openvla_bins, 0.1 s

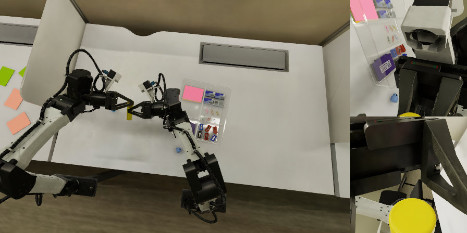R -176 -24 697, -100 6 6, 5 -12 99, 23. L -182 -59 692, 94 7 33, 31 17 -94, 69. Camera 883, 0 -21 -98

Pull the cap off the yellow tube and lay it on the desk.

128 127 128 128 128 128 47 128 129 128 127 128 128 172
